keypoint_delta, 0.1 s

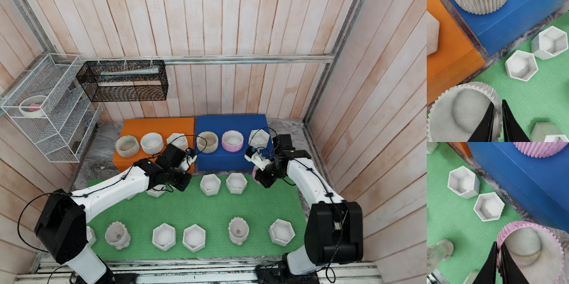R 163 761 453, -37 88 29, 68 4 73, 9. L -120 766 453, 28 86 42, 82 1 -57, 11. Camera 885, -1 77 64, 100 1 0

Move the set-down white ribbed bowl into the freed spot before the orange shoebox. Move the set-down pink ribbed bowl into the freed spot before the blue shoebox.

R499545501510502509502501500 L501548504501499500511499494
